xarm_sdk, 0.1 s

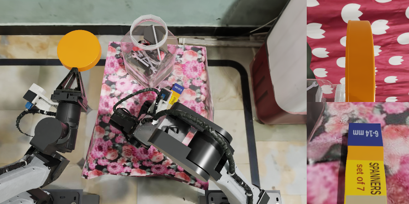R 308 -59 34, 69 -38 -62, -49 -87 -1, 61. L 323 171 273, 100 -8 2, -2 -1 100, 19. Camera 32 -37 919, 32 1 -95, 0 -100 -1
right.set_servo_cartesian([308.5, -59.2, 34.3, -179.3, -51.9, -29.8])
right.set_gripper_position(559)
left.set_servo_cartesian([323.4, 171.3, 273.3, 88.8, -0.6, 85.5])
left.set_gripper_position(177)

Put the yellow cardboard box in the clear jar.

right.set_servo_cartesian([309.0, -65.6, 22.1, -179.9, -51.8, -29.5])
right.set_gripper_position(562)
left.set_servo_cartesian([323.4, 171.3, 273.4, 88.7, -0.5, 85.5])
left.set_gripper_position(0)
